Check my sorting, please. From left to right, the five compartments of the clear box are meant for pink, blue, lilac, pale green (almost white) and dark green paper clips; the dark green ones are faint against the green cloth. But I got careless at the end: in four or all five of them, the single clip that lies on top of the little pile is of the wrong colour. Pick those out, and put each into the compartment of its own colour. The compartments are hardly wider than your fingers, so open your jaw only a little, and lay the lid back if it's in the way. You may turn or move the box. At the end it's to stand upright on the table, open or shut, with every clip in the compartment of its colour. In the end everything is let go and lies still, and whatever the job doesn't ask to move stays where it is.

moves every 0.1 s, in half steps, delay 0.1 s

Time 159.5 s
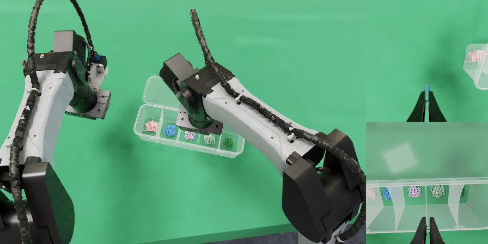C566 R509680326506599513597497476007 L444676333504599514598499479007

R536550495501492502494
R523562499502492501494
R503556510506494505494
R492550515508496506494
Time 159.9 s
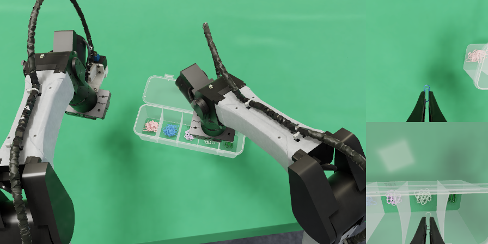C566 R516688323508599511597495478007 L444676333504599514598499479007

R489540518508496506493
R492540515507498504494
R495536510
R498530507
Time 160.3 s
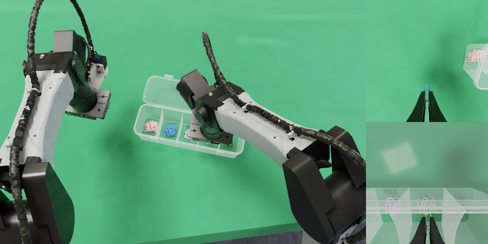C566 R515693325505599514598498479007 L444676333504599514598499479007

R498524507
R501520504
R502518501500498500514
R504518499500498500508
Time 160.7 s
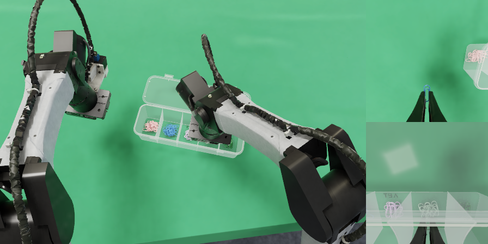C566 R515694325504599516598499479008 L444676333504599514598499479007

R503516497499498498506
R502512499
R501500502
R501492502
